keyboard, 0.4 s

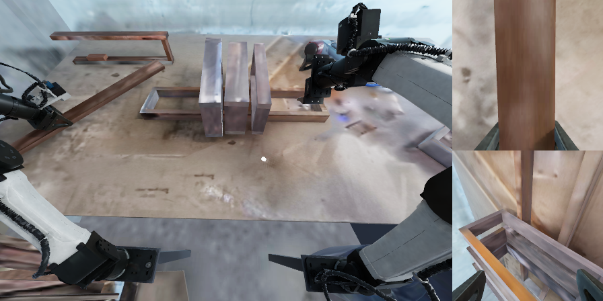R 243 348 458, -21 73 65, 0 67 -75, 88. L -594 438 399, 14 89 43, 76 19 -62, 46. Camera 550, -1 86 51, 100 1 0

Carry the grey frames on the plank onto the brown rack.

L> a20 f27 s27 k3 q6 l4 x46
